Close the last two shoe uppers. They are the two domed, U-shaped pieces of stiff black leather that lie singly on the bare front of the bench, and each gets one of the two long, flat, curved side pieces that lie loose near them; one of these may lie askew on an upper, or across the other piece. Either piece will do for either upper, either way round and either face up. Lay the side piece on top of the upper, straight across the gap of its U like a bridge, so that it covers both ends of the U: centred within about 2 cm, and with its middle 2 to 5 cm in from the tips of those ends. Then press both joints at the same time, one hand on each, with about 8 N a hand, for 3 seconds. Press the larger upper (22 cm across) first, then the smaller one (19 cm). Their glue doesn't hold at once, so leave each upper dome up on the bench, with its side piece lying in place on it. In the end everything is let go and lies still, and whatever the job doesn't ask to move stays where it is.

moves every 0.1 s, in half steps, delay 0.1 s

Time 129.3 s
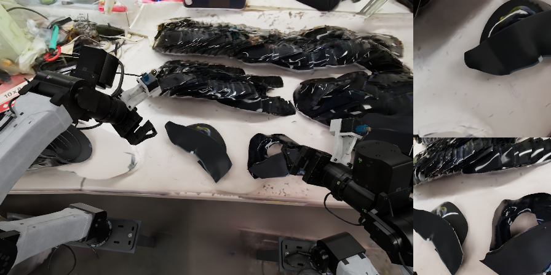C563 R555625301466559573587550500094 L459633325536589529565499424094

R492502493504490502500 L500488500506500498500
R492502493502492502500 L500488500508502498500
R492502495502494502500 L500488500508502498500
R494500494504494502500 L500488500508500498500
R494500496504494502500 L502490500506500498500
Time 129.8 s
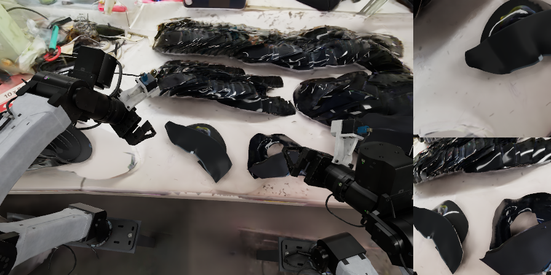C563 R554625301465559573587550502094 L459632325536588530564500423094

R496498498 L502494502
R498496502 L502498504
R500494502 L502500504
R500494504 L502500504
R500496502
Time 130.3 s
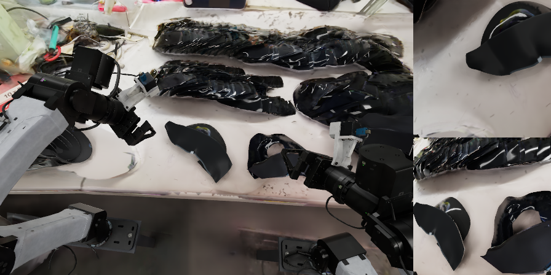C563 R554625300463558572586550504094 L459632325537588531564500423094

hold
hold
hold
hold
hold
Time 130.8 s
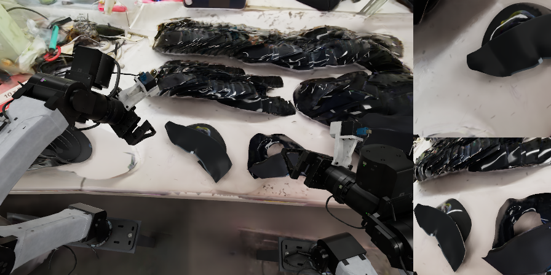C563 R553625300462557573586550505094 L459631325537587532564501423094

hold
hold
hold
hold
hold
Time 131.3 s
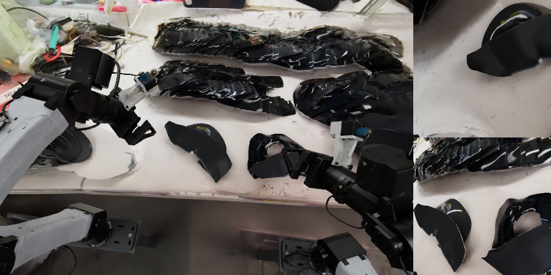C563 R554625300462557573586550505094 L459631325537587532564501423094

hold
hold
hold
hold
hold
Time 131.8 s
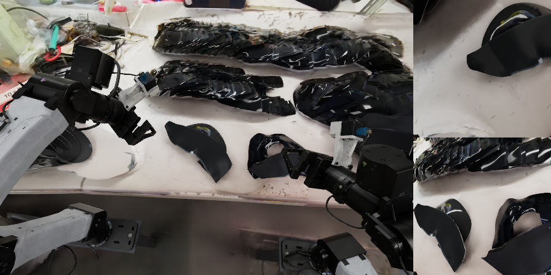C563 R554625300462557573586550505094 L459631325537587532564501423094

done
